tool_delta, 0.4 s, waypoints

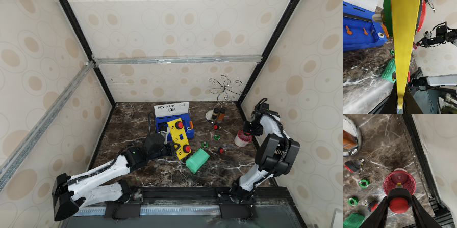R 487 741 472, 10 97 22, 92 -1 -39, 44. L 26 640 327, 73 50 47, 66 -68 -30, 8. Camera 883, -1 76 65, 100 1 0

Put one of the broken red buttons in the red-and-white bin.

R500497535501500499487 L500500500500500500492
